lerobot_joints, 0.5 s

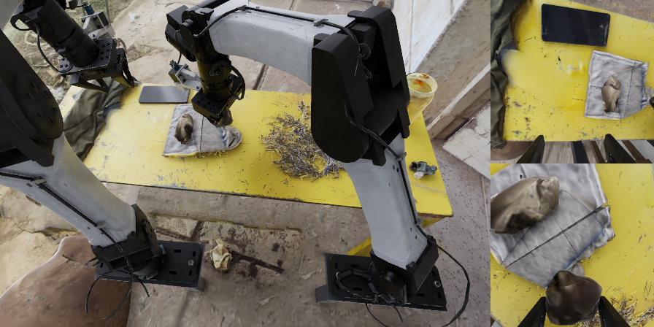R joints 49 129 116 -68 5 -16, 325 120 91, 17 7 -98, 89 -44 12, 52. L joints 24 97 89 -74 12 16, 322 336 169, 20 -13 -97, 11 -98 15, 59. Camera -75 13 542, 51 7 -86, 8 -100 -3
{"right_j1.pos": 49.2, "right_j2.pos": 128.9, "right_j3.pos": 116.0, "right_j4.pos": -68.0, "right_j5.pos": 5.1, "right_j6.pos": -15.7, "right_grip.pos": 55, "left_j1.pos": 24.2, "left_j2.pos": 97.3, "left_j3.pos": 89.4, "left_j4.pos": -74.3, "left_j5.pos": 11.5, "left_j6.pos": 15.8, "left_grip.pos": 63}

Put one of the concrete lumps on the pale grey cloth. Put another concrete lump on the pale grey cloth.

{"right_j1.pos": 51.6, "right_j2.pos": 137.6, "right_j3.pos": 120.6, "right_j4.pos": -67.6, "right_j5.pos": 6.1, "right_j6.pos": -10.4, "right_grip.pos": 41, "left_j1.pos": 26.9, "left_j2.pos": 97.7, "left_j3.pos": 93.1, "left_j4.pos": -77.1, "left_j5.pos": 13.9, "left_j6.pos": 21.7, "left_grip.pos": 63}
